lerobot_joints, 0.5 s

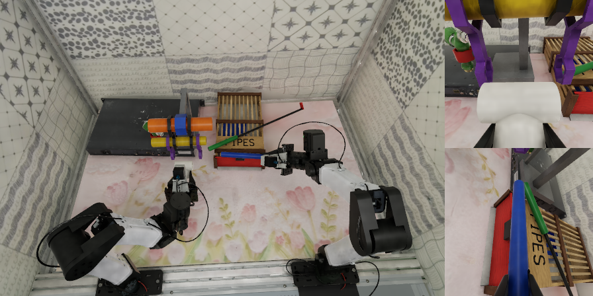R joints 4 85 45 -1 -47 -79, 357 -155 138, 45 77 -46, 77 -7 63, 19. L joints -50 86 18 54 -48 -8, 309 129 127, 98 -3 -18, -3 -100 -2, 41. Camera -138 5 928, 57 -1 -82, -5 -100 -2
{"right_j1.pos": 4.2, "right_j2.pos": 84.8, "right_j3.pos": 45.0, "right_j4.pos": -1.2, "right_j5.pos": -46.6, "right_j6.pos": -78.9, "right_grip.pos": 20, "left_j1.pos": -50.4, "left_j2.pos": 85.9, "left_j3.pos": 18.3, "left_j4.pos": 54.2, "left_j5.pos": -48.1, "left_j6.pos": -8.2, "left_grip.pos": 45}

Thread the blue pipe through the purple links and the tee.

{"right_j1.pos": 8.7, "right_j2.pos": 91.0, "right_j3.pos": 44.3, "right_j4.pos": 18.7, "right_j5.pos": -52.4, "right_j6.pos": -82.0, "right_grip.pos": 0, "left_j1.pos": -50.4, "left_j2.pos": 85.9, "left_j3.pos": 18.3, "left_j4.pos": 54.2, "left_j5.pos": -48.1, "left_j6.pos": -8.2, "left_grip.pos": 0}
